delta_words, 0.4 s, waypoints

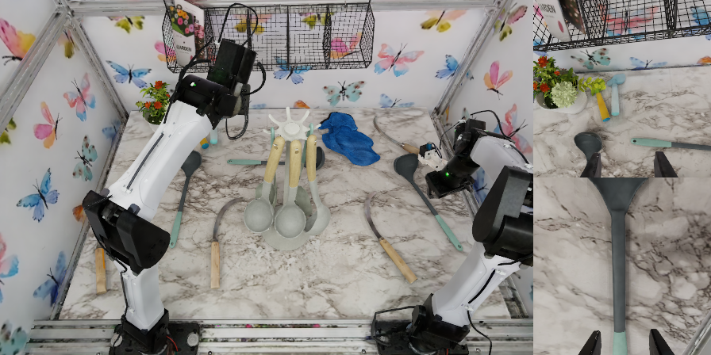R 462 769 470, 4 99 11, 95 -7 32, 35. L -108 505 584, -14 60 79, 98 17 5, 34. Camera 835, -2 83 56, 100 2 0

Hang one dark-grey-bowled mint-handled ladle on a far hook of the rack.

R down 55 away 1 tipnear 7 tipleft 3 open 1 L right 0 open 1
